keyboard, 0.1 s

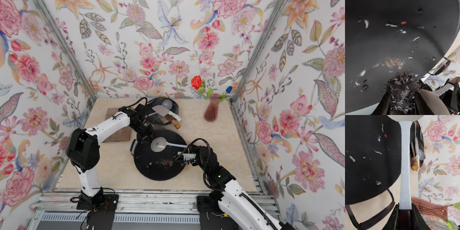R 109 725 367, -36 45 82, 5 -86 50, 20. L -102 744 416, 57 80 -20, 80 -47 38, 32. Camera 875, 1 77 64, 100 -1 0

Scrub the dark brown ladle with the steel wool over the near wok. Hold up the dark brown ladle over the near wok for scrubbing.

R> a1 r1 x20 L> a2 r1 s1 x32
